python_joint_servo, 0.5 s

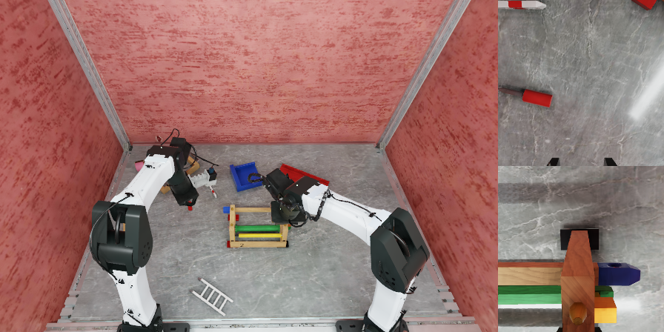R joints 39 106 82 -54 9 38, 321 -80 99, 26 0 -97, 1 -100 0, 16. L joints -8 109 94 -68 7 53, 377 233 124, 7 -12 -99, -87 -49 0, 26. Camera -101 51 885, 63 -2 -77, -1 -100 1
right.servo_j([0.678, 1.851, 1.430, -0.935, 0.157, 0.655])
right.gripper.move(0.016)
left.servo_j([-0.139, 1.910, 1.632, -1.195, 0.115, 0.918])
left.gripper.move(0.026)

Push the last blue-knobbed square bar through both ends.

right.gripper.move(0.000)
left.servo_j([0.070, 1.753, 1.440, -1.117, 0.104, 0.741])
left.gripper.move(0.025)
